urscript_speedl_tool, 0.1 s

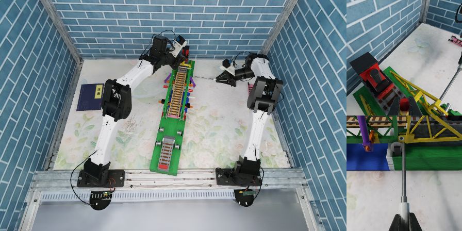R 264 789 674, -84 52 13, 16 1 99, 12. L 68 706 743, 74 43 51, 58 -2 -82, 12. Camera 890, 2 87 49, 100 -2 0

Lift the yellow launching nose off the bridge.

speedl(in_tool([0.000, 0.000, 0.000, 0.00, 0.00, 0.00]), a=5) # right
rq_move(255) # right
speedl(in_tool([0.035, -0.005, -0.009, 0.05, 0.18, 0.12]), a=5) # left
rq_move(255) # left
